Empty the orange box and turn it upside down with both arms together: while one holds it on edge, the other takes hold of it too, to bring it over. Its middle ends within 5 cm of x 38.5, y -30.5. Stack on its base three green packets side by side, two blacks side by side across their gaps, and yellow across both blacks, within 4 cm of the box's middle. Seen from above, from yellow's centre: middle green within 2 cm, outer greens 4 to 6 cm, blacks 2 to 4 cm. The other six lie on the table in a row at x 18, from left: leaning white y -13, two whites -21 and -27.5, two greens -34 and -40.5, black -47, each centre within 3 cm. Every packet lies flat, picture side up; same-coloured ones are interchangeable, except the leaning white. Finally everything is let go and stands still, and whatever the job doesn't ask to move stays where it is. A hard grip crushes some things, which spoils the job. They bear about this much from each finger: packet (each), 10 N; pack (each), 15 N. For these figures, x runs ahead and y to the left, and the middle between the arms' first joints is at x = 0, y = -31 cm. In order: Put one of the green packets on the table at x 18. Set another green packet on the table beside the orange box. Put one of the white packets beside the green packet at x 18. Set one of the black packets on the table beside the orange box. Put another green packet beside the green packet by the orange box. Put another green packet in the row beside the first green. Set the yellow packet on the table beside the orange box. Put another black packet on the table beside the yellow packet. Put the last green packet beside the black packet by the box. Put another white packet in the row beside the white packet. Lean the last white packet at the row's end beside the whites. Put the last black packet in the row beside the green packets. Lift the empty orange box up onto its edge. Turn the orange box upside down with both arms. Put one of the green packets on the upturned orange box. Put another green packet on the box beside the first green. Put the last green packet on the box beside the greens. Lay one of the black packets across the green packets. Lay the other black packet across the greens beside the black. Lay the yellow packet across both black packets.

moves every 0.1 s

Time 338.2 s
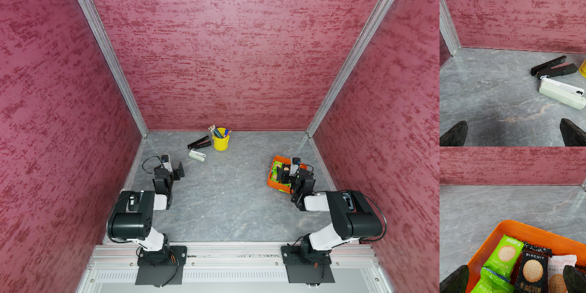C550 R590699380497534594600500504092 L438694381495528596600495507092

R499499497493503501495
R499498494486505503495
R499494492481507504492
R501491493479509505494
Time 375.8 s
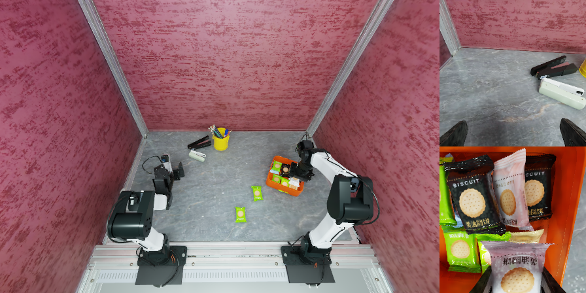C550 R601702367506599515592500460041 L438694381495528596600495507092

R502444492
R501467488
R501486486496500500500
R501490490
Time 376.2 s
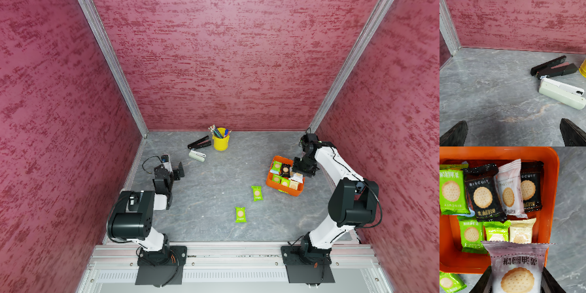C550 R601694365506599513592499460041 L438694381495528596600495507092

R502489496
R502488499
R502488501
R502490502503500500500
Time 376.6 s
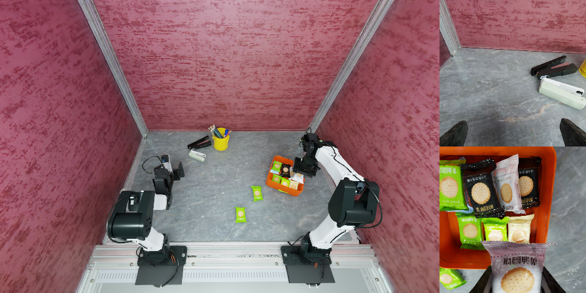C550 R601693364506599512592499460041 L438694381495528596600495507092

R501493501
R501496501
hold
hold
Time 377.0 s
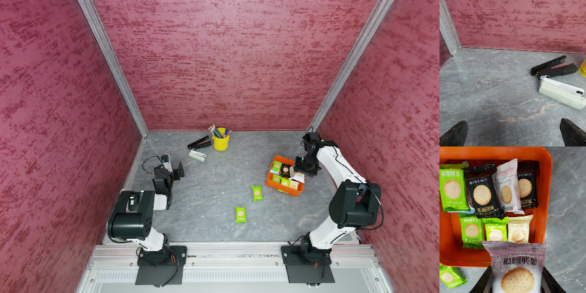C550 R601691364506599514592500460041 L438694381495528596600495507092

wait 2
R485501495500498500500
R471501490500496500500
R461501484500495500500
R455504479499495500500
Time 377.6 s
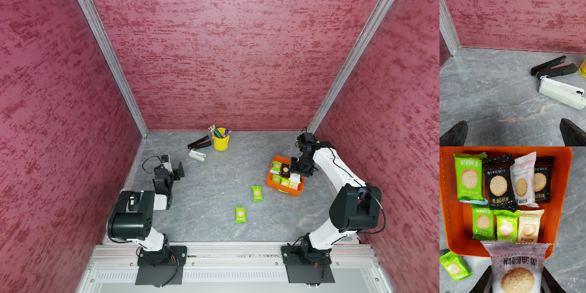C550 R593689362505599516594500466041 L438694381495528596600495507092

R458507478498497500500
R463508478498499500500
R464508478497500500500
R463508477497500499500
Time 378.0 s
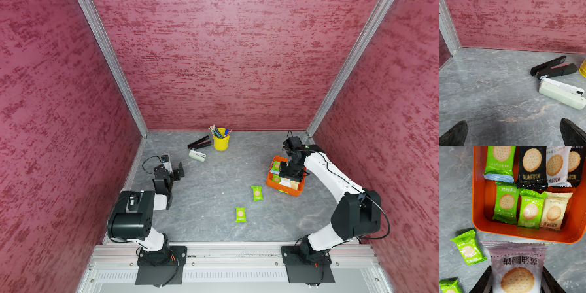C550 R579689357504598517596501473041 L438694381495528596600495507092

R464508478498500499500
R464510476497500499500
R465511476497500499500
R467512478498500498500
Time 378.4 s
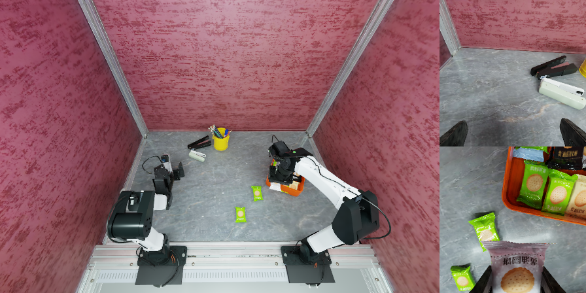C550 R568689352502599517598502478041 L438694381495528596600495507092

R467514477498500498500
R466516478498500498500
R468516480498500498500
R466519482499500498500
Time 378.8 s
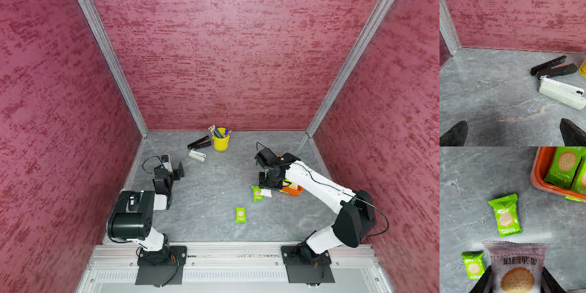C550 R554691345501599517599502485041 L438694381495528596600495507092

R466523482498500497500
R467526483498500497500
R467527483498500497500
R466525484499500497500
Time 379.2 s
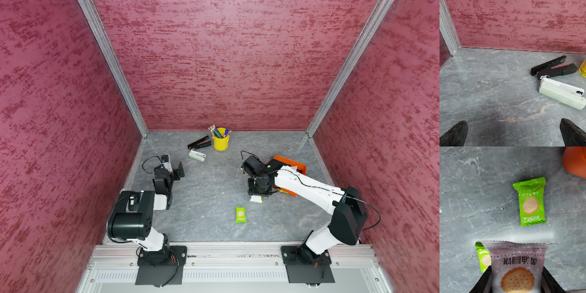C550 R542695339500599517599502490041 L438694381495528596600495507092

R467524485499500497500
R465524485499500497500
R463521487500500498500
R462518488501500499500
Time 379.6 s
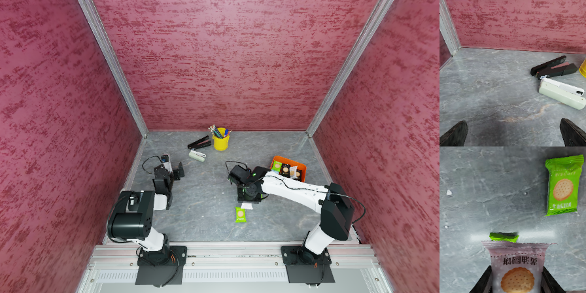C550 R532699334501599515600500494041 L438694381495528596600495507092

R461518487501499499500
R462519487501499498500
R463520487501499498500
R465525487501499498500
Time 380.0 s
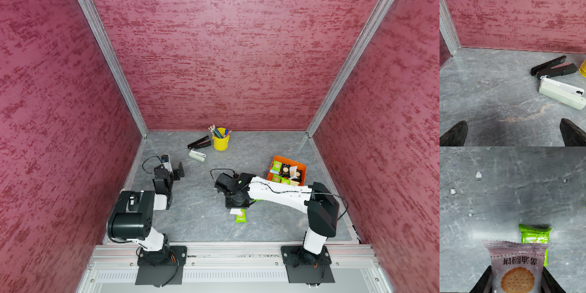C550 R518703328499599516600501500041 L438694381495528596600495507092

R470529488501500498500
R475529490500500497500
R485530495
R492529498
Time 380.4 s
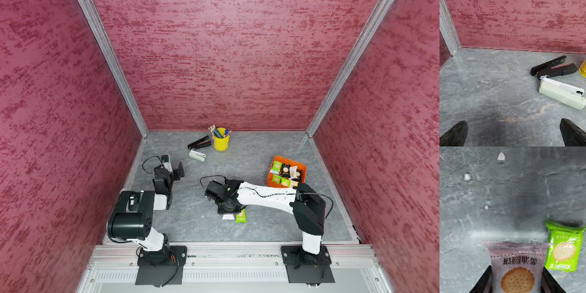C550 R510709325499599515600500503041 L438694381495528596600495507092

R497528500501502498500
R500528498501502497500
R504527496500502496500
R506526495500502495500
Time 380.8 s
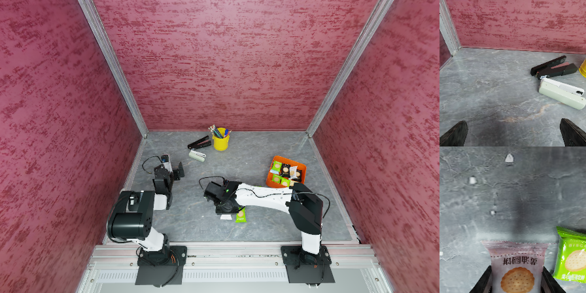C550 R508712326497599516600503502041 L438694381495528596600495507092

R507525496500501495500
R507526496499501495500
R508527495499501495500
R508527495499501495500
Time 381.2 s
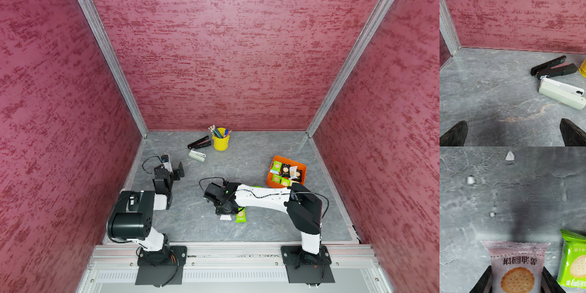C550 R508714326497599517600503502041 L438694381495528596600495507092

R508526495499501495500
R507524496499501495500
R508522495499501494500
R508520495499501494507
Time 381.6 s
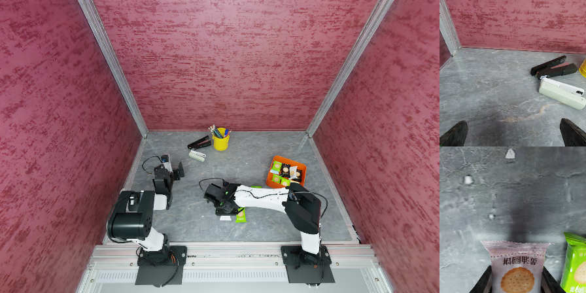C550 R508716326496599517600503502042 L438694381495528596600495507092

R509519495499501494507
R509518495499501494500
R509518495499501494500
R508516495499501495500
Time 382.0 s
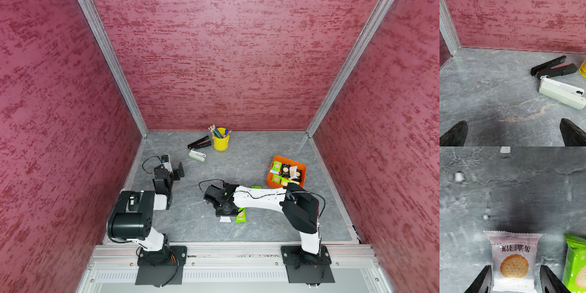C550 R508718326499599516600501501047 L438694381495528596600495507092

R506510496500501497500
R504504498
hold
hold
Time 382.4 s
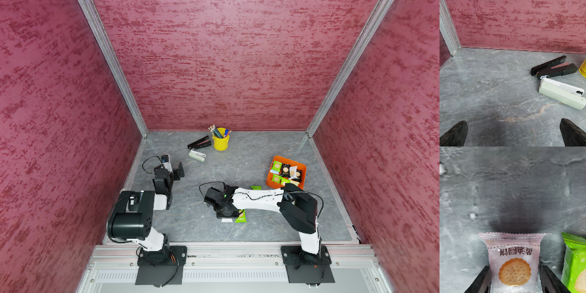C550 R510721325502599516600498501047 L438694381495528596600495507092

hold
R499486500
R499474500
R504457505500501500505
R508443510501503502505
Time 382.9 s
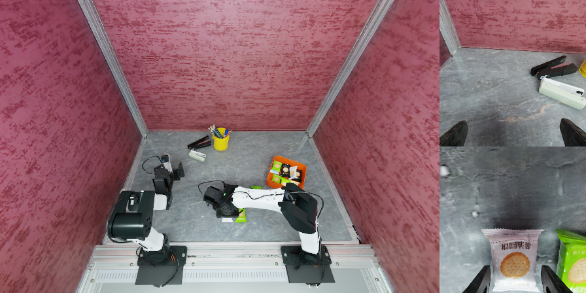C550 R510717325503599516600497500051 L438694381495528596600495507092

R519445516502503502500
R531453521502503502500
R538464524502503501500
R540473524
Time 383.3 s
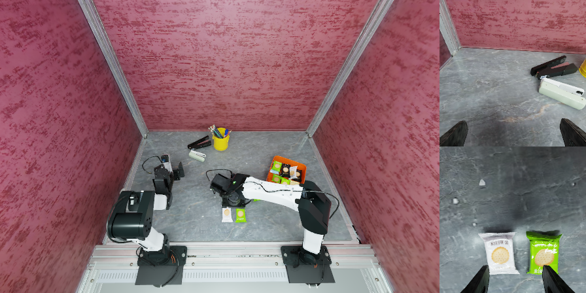C550 R516706331502598517600499495052 L438694381495528596600495507092

R541478521501500499500
R540479520
R539478521501498500500
R539478521501498501500
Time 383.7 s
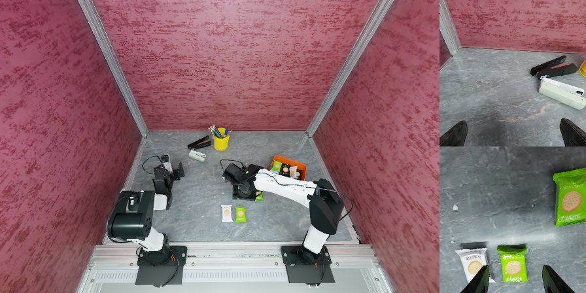C550 R529702339504598517600497491052 L438694381495528596600495507092

R538478521502498501500
R538479520
R537480520501497501500
R536480520501497501500
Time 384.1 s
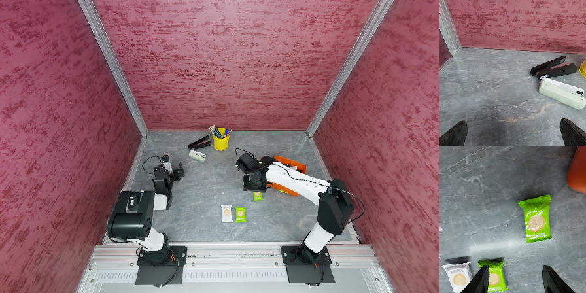C550 R542697348505598519599497487052 L438694381495528596600495507092

R537482519501498501500
R536482519501497502500
R534482519502497503500
R534483520502497503500
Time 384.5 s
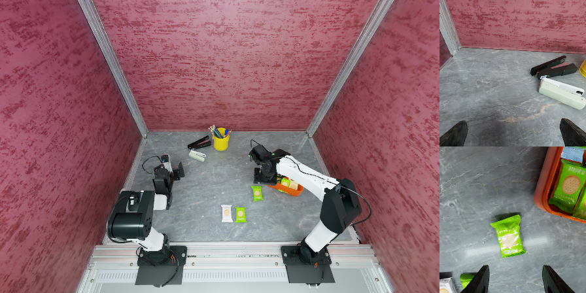C550 R554695354507598518599496484052 L438694381495528596600495507092

R533484521502497503500
R531485522502497503500
R531485525503497504500
R530486527504496504500
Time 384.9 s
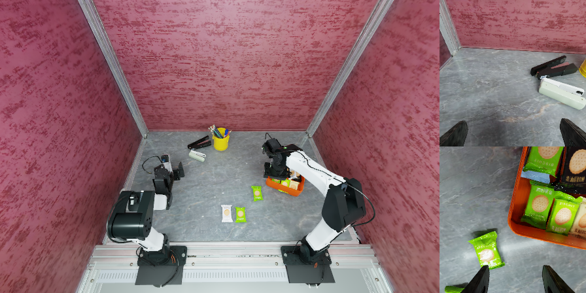C550 R568694362508598518598495481052 L438694381495528596600495507092

R530488528504496504500
R529491529504496504500
R529492531504496503500
R528492532504496503500
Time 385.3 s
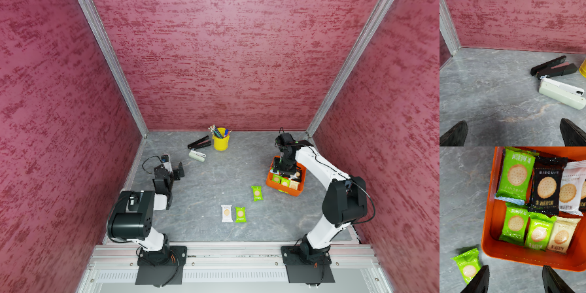C550 R580693369508598518598496479052 L438694381495528596600495507092

R528497532504497503500
R528501532505497503500
R526505529504497503500
R517502524505497503500
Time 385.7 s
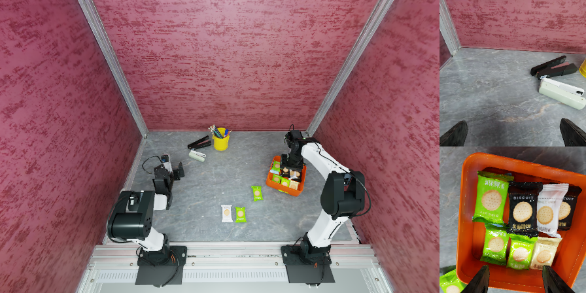C550 R591697375509598518597495477052 L438694381495528596600495507092

R509503521506497504500
R505504519506497504500
R504507517505497503500
R505511513503498503500
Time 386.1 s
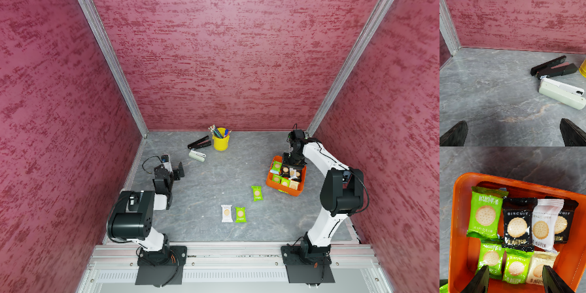C550 R593699379508598521597497477052 L438694381495528596600495507092

R504511510503498503500
R503509509503498503500
R503507509503498503500
R503506509503498503500
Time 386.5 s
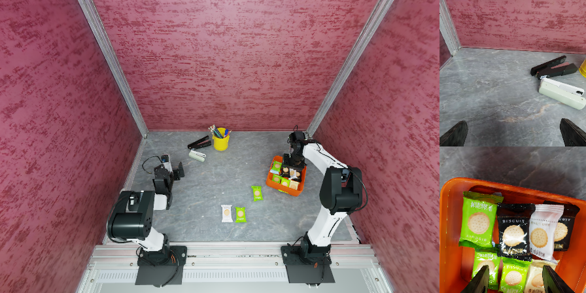C550 R595702380508597521597497477052 L438694381495528596600495507092

R503507508502498503500
R502507507502498503500
R500505506502498503500
R499502505502498503500
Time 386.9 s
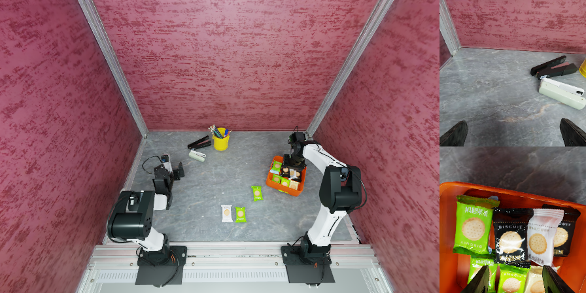C550 R596704381508597521597497476052 L438694381495528596600495507092

R498500505502498503500
R498499505502498503500
R498499504502498503500
R498499504502498503500
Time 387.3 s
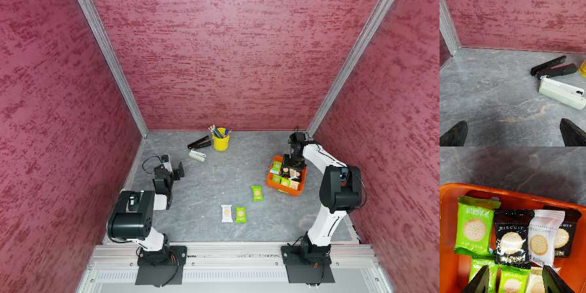C550 R596704382507597522597498477052 L438694381495528596600495507092

R499500503501498502500
R499500502
hold
hold
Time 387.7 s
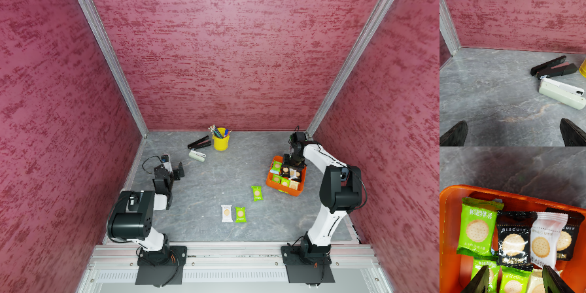C550 R596704382506597523598500478052 L438694381495528596600495507092

hold
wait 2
R502508505
R503515508500499500500
R504518510
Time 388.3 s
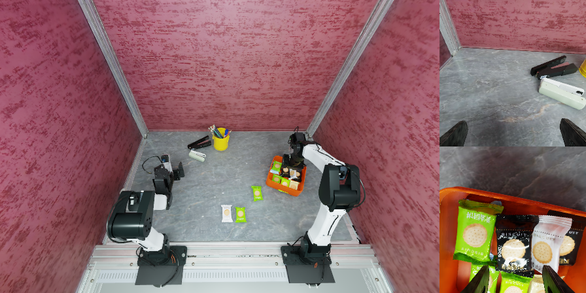C550 R596708384505597522598500478052 L438694381495528596600495507092

R503517507
R501513505
R500512502
R499509501
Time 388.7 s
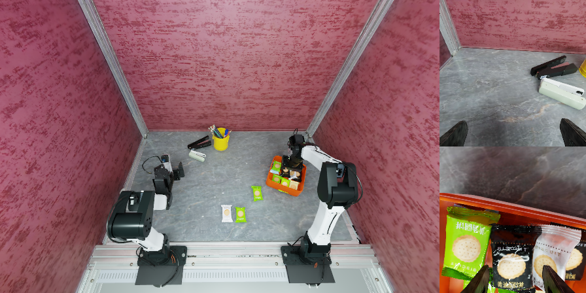C550 R597711385505597523598500479052 L438694381495528596600495507092

R499509501
R499508501
R499510500
R499511499
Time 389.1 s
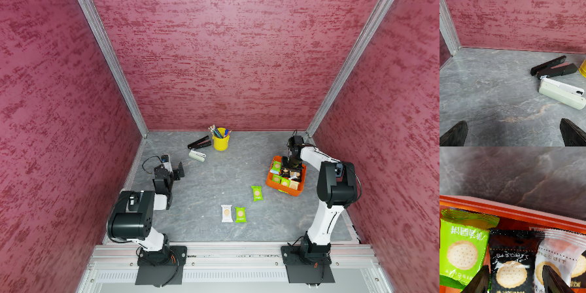C550 R597714385505597523598500479052 L438694381495528596600495507092

R499510499
R499507499
R499504500
R499502499
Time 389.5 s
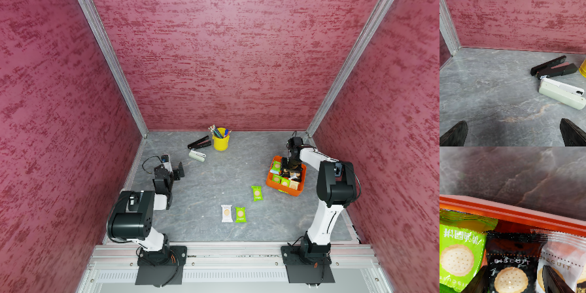C550 R597716385505597523598500479052 L438694381495528596600495507092

R499502499
R499502498
R499502498
R499502498
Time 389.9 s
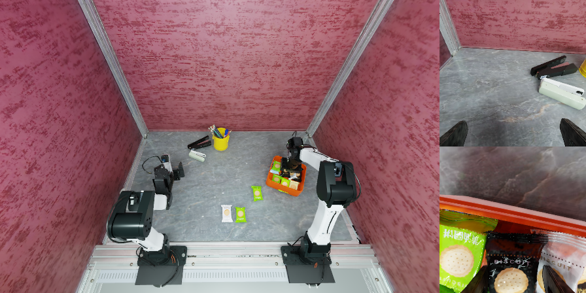C550 R597716385505597523598500479052 L438694381495528596600495507092

R499501499
hold
R499501499500499500487
R499501499500499500487
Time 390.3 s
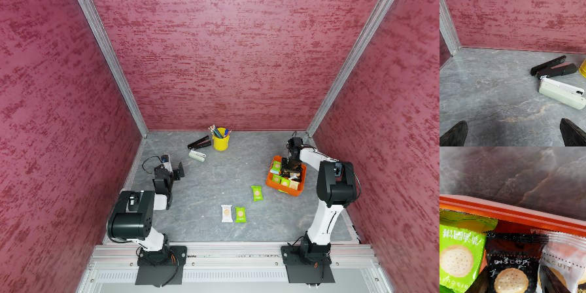C550 R597716385505597523598500479044 L438694381495528596600495507092

R500501499500499500492
hold
hold
hold
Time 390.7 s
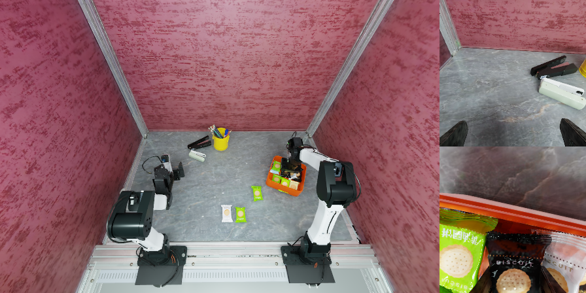C550 R597717385505597523598500480041 L438694381495528596600495507092

R499491498
R499483497
R497467494
R495450491
R491438485
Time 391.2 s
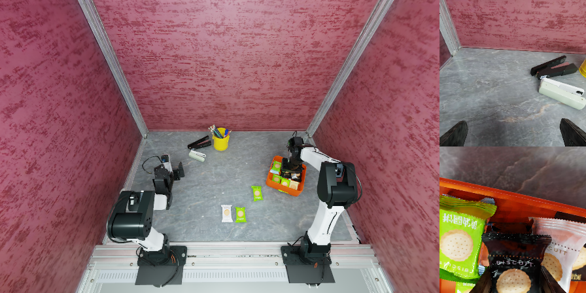C550 R597715382505598519598499480041 L438694381495528596600495507092

R488433480504500500500
R484437471504500500500
R483444466
R489461474
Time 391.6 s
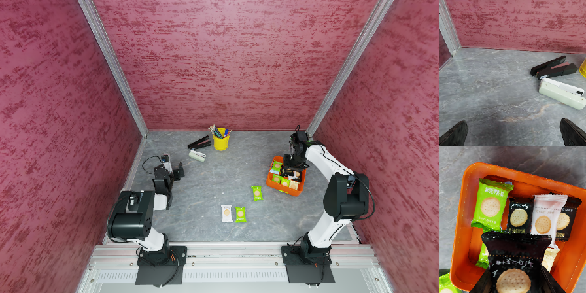C550 R592695375504597524599501483041 L438694381495528596600495507092

R495478482500503500500
R500490490499504499500
R501493494499503499500
R501493496
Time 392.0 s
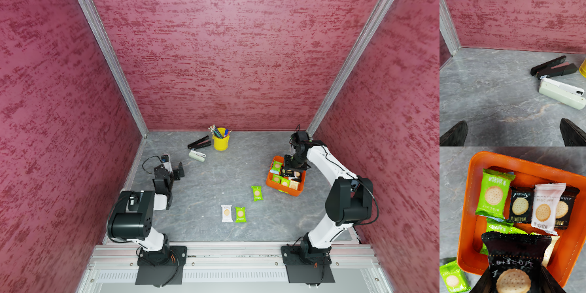C550 R591693372503597522598501482041 L438694381495528596600495507092

R501492498
R501492500502502499500
R501492501503502499500
R501492502503501500500
